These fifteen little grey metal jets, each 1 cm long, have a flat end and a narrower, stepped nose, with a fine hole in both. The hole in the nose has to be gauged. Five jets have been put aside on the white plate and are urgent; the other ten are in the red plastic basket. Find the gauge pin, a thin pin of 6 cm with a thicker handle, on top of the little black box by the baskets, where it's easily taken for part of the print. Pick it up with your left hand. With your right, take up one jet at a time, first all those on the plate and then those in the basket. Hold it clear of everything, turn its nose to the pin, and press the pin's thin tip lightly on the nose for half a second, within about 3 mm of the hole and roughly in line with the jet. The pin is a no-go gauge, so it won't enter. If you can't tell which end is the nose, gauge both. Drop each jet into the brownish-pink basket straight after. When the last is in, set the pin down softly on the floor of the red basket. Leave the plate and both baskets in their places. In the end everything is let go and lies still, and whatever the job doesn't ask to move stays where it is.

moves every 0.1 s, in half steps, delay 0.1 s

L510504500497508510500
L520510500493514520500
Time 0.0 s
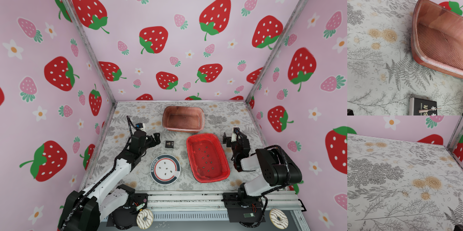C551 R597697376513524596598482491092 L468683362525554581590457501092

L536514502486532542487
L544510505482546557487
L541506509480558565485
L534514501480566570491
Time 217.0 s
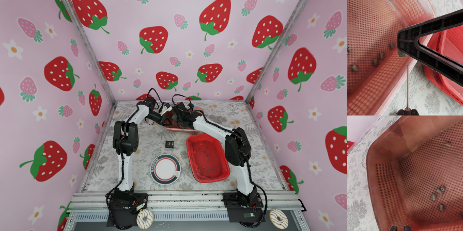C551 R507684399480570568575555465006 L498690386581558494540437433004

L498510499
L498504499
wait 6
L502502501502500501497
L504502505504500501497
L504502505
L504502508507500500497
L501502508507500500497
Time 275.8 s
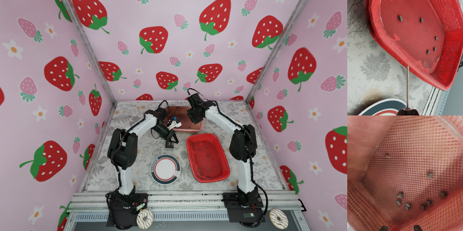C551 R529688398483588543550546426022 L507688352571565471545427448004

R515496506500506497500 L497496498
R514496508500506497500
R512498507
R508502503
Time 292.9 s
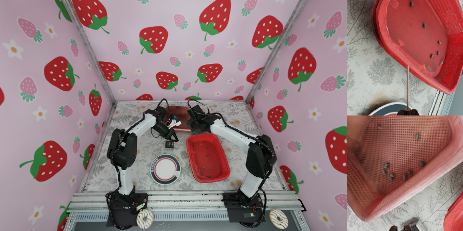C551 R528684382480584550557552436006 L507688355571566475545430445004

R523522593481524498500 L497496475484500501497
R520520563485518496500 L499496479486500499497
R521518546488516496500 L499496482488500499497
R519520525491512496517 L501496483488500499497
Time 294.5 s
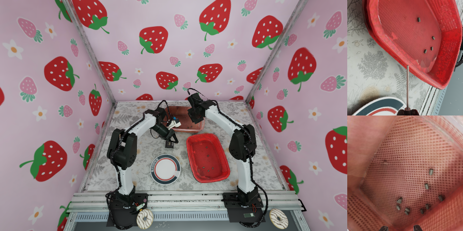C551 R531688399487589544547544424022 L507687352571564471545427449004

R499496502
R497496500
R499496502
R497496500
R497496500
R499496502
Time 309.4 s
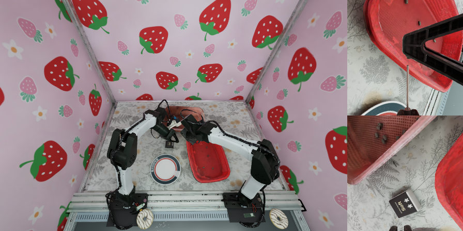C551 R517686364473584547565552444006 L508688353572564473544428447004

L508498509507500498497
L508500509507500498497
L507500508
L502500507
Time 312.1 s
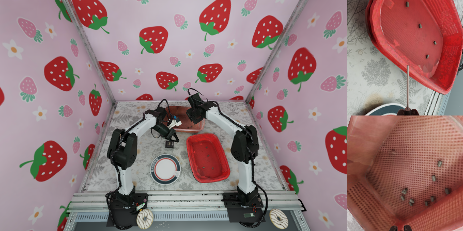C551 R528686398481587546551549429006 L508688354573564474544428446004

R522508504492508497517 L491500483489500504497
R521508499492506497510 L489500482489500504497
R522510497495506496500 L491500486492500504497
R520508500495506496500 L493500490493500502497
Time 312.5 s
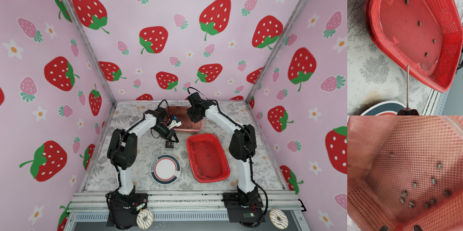C551 R529686399482588544550547427022 L507688353572564472544427448004

R520508500497508498500 L493500492
R519506502497506498500 L495500494
R513506502 L495500496
R508506499 L496500499
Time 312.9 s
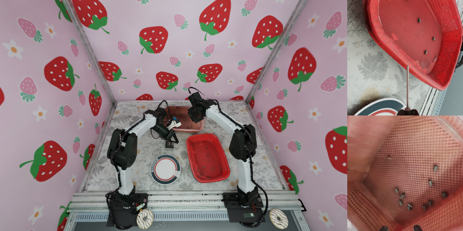C551 R530687399483589543549546426022 L507688352571564471545426449004

R503504500
hold
hold
hold
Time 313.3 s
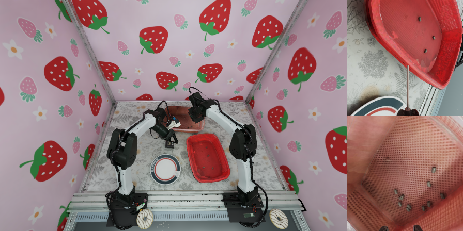C551 R531687399483589543548545425022 L506688352571564471545426450004

hold
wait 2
R500500493500498497500
R500496487500494497500
R507488458500484493500
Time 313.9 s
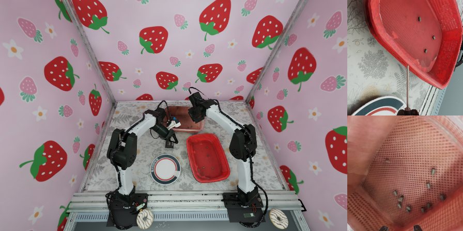C551 R531687400484589543548545425022 L506688352571564471545426450004

R513480430502472487500
R522466386501458483500
R518438363502448484500
R525436345496440482500
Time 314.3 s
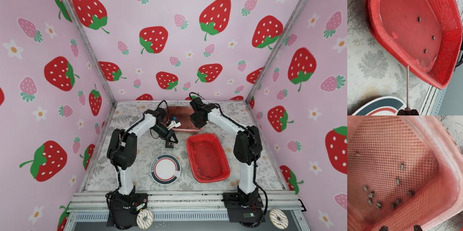C551 R536691387488593535560535428022 L506688352571564471545426450004

R533454334489438479500
R545480328479436474500
R552498323472434474500
R559520324469434474500
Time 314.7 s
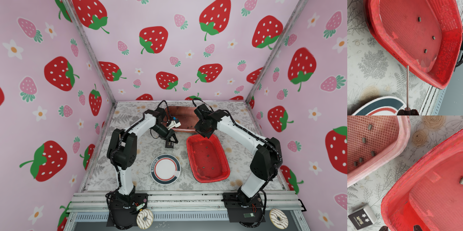C551 R541684364489596527581524447022 L506688352571564471545426450004

R564540323468434476500
R568564331466434479500
R568580341466434482500
R556576374474442488500
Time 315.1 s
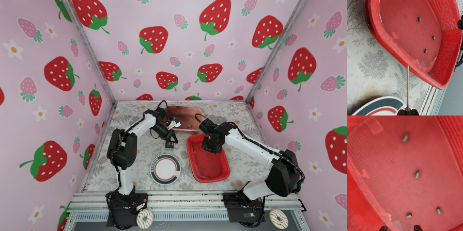C551 R552692338498599510596505471022 L506688352571564471545426450004

R541568400479450494500
R516544442490464503500
R501528468495476506500
R492512484498484509500
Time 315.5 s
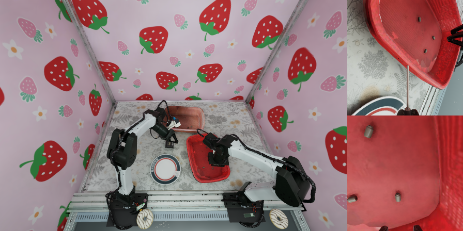C551 R560704324504600499600496491022 L506688352571564471545426450004

R490502490500490507500
R491498488500492507500
R494498485498494506500
R496498485498494506500
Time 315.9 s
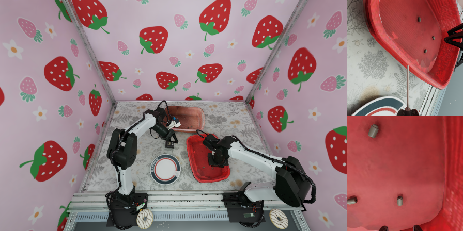C551 R559705324503600500600497494022 L506688352571564471545426450004

R496498485496494505500
R497498488496496505500
R497498490
R500500493
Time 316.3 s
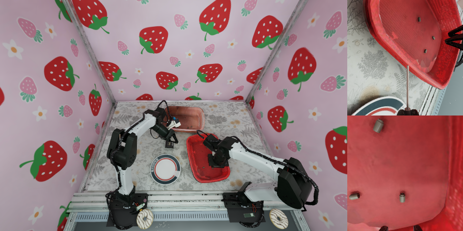C551 R559705323501600500600499496022 L506688352571564471545426450004

R502500494
R504500495
R502500497
hold
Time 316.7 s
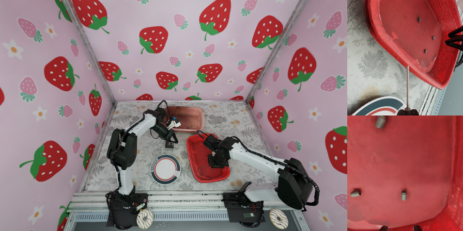C551 R559705322500600499600500497022 L506688352571564471545426450004

hold
hold
hold
hold
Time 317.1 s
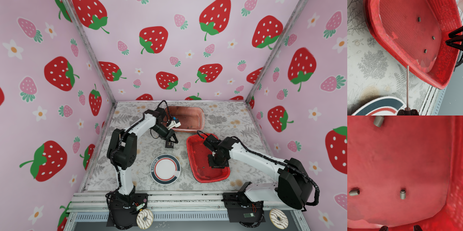C551 R559705322500600499600500497022 L506688352571564471545426450004

R500520503502502501500
R496538505503504502500
R495548506503506502500
R489548514506506505500
R487538518506504505500
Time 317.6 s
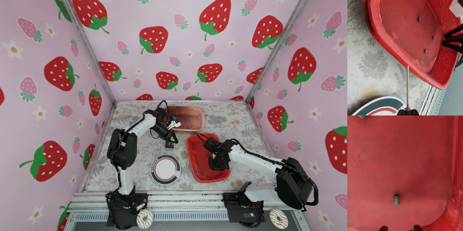C551 R560710320501600497600499497022 L506688352571564471545426450004

R487530518506504505500
R488516516506504505500
R489510514505504504500
R492506511
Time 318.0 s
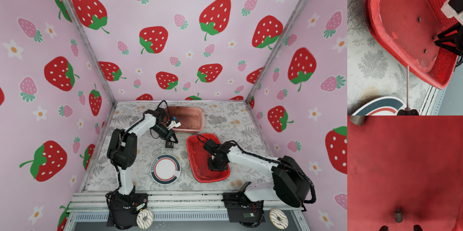C551 R559713321500600499600500496022 L506688352571564471545426450004

R493506510
R494506508
R494506508
R495504506
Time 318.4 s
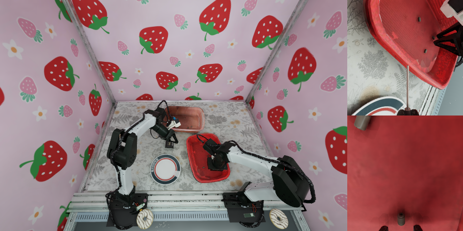C551 R559714322499600500600501496022 L506688352571564471545426450004

R498502503
hold
hold
R503504500500500497500
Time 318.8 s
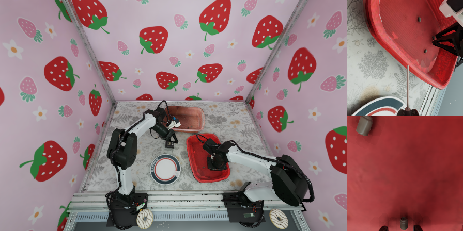C551 R558714322499600500600501494022 L506688352571564471545426450004

R504508498496500495500
R504508498
R504504498
hold
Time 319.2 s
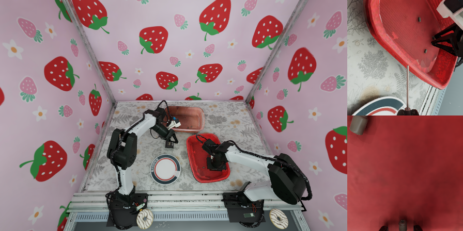C551 R559715322500600499600500494022 L506688352571564471545426450004

hold
R502500501500500500484
R502500501500498500484
R504500501500500497493
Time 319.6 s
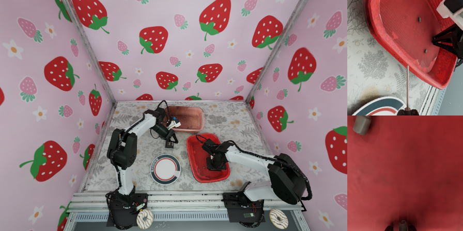C551 R558715322500600499600500494009 L506688352571564471545426450004

R506500499
R506500499
R506500499
R506500499500500497506
R506500499
R506500499
R506500499
R506500499
R504500498
hold
R503500500
R506500499
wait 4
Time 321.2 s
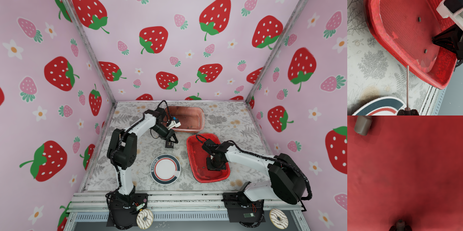C551 R558715322500600499600500494006 L506688352571564471545426450004

hold
hold
hold
R498480499500496500500
R497460500
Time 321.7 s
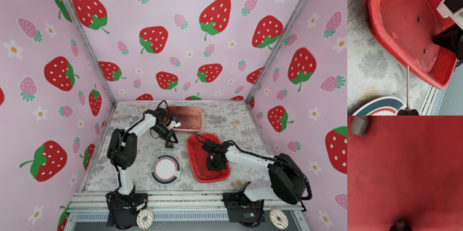C551 R559715322501600499600499494006 L506688352571564471545426450004

R481412518507470508500
R458370539515446519500
R436354564526410525500
R425362576530384523500
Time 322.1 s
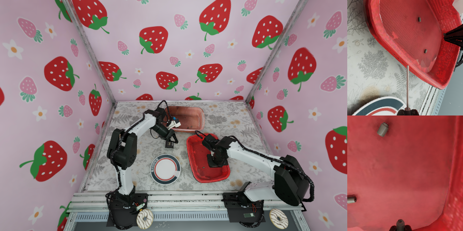C551 R558703325502600502600498509006 L506688352571564471545426450004

R417402585535368514500
R411434593540358507500
R408468601546356502500
R398476614555354504500
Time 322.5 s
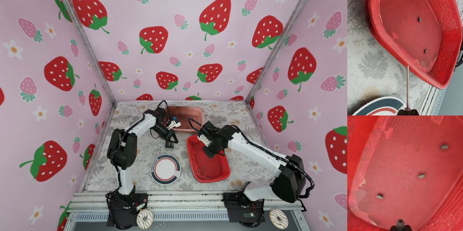C551 R548689337494599514577496564005 L506688352571564471545426450004

R389474626563354503500
R382468636572354502500
R381462633575356497500
R386460627576358492500
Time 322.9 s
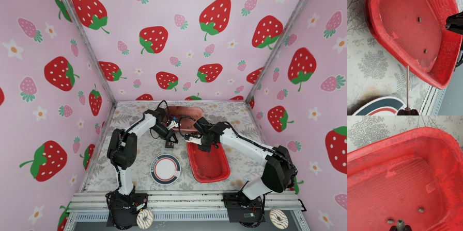C551 R538691350487596525517477596005 L506688352571564471545426450004

R393454607571366489500
R399452589566372485500
R410450559554398491500
R415452536541422499500
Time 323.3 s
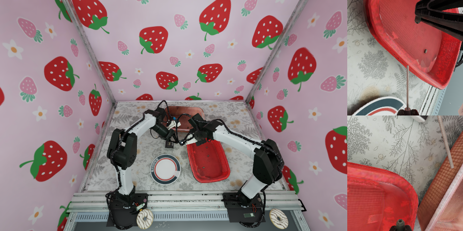C551 R528692362478591535455459579005 L506688352571564471545426450004

R424454518530448507500
R425458506522464514500
R435460506517476518500
R443460509514484521500
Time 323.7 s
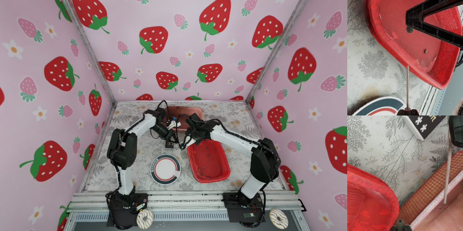C551 R523691362475590537435457562005 L506688352571564471545426450004

R451462515513488520500
R452462516511490521500
R452462516511492521500
R452462516511492521500
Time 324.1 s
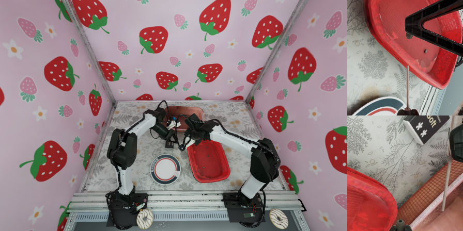C551 R522691361475590537433457560005 L506688352571564471545426450004

R452462516511492521500
R458466516510494520500
R469474511508494516500
R480484507504496511500
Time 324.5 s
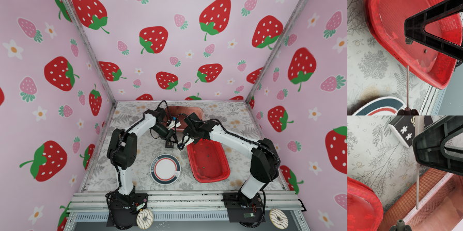C551 R519688363469587539434451557005 L506688352571564471545426450004

R489490504502498507500
R493494502
R499496502
hold
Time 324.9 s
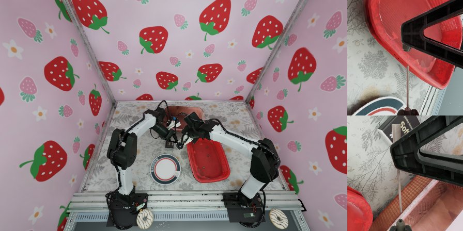C551 R517687364465585540435448555005 L506688352571564471545426450004

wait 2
L504500501504502501497
L508502506507502500497
L510502507508502499497
L511502508510502500497
L508502506507502500497
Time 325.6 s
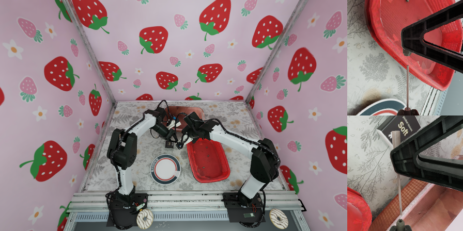C551 R516687364465585540435447555005 L507688353572564472544427448004

L505502504
L504502501
L503502500
L503502500
L503504500
L503502500
hold
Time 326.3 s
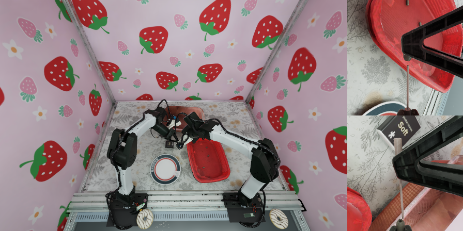C551 R516687364465585540435447555005 L507688353572564473544428447004

hold
hold
hold
hold
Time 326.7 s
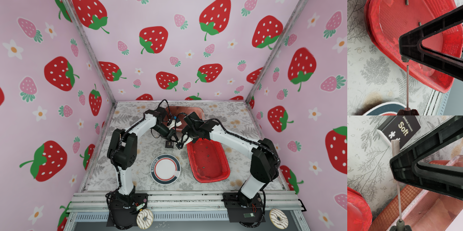C551 R517687364465585540435448555005 L508688353572564473544428446004

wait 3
L502502501
L502502501502500501497
L503502502504500501497
L505502504
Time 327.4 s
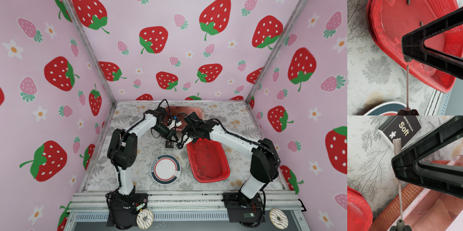C551 R517687364465585540435448555005 L508688353571565473544429446004

L504502505506500499497
L504502505506500499497
L502502504
hold
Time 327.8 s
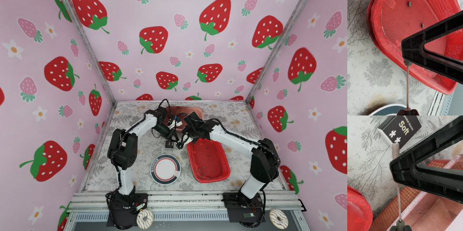C551 R517687364466585540435448555005 L508688354571565474544430444004

hold
hold
hold
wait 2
R497498498
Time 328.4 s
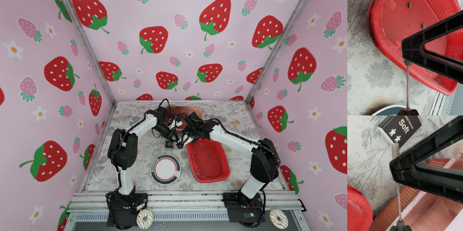C551 R517687364466585540435448555005 L508688354571566475544430443004

R497498498
R497500498
R497498498
R497498498
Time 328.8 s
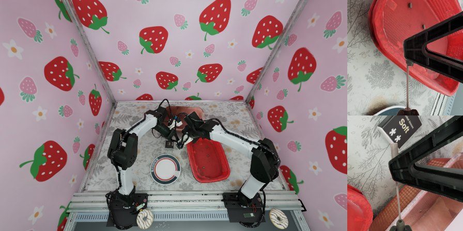C551 R517687364466585540435448556005 L508689354571566475544431443004

R497500498
R497498498
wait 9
L494496495494500501497
L487494490489498502497
L484492488487496500497
L484492488486496499497
R505500504 L487492490487496498497
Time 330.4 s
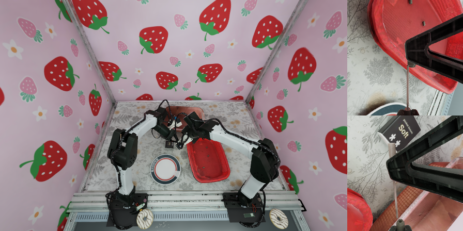C551 R516687363464585539435448555005 L508689353571566474545430445004

R506502505 L490492490488498499497
R508502506 L497490488490500497497
R506502505 L500490487490500497497
R506502505 L500490490492500497497
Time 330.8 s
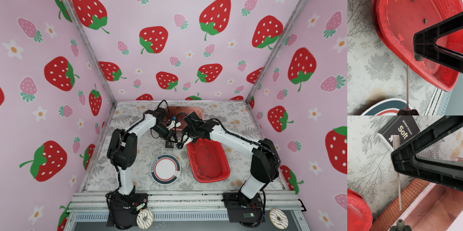C551 R516686363464585539435448555005 L506689353570566473547429448004

R506504505 L503490490494500495497
R505502504 L503490492494500495497
R503502502 L503490492494500495497
L503490492494500495497
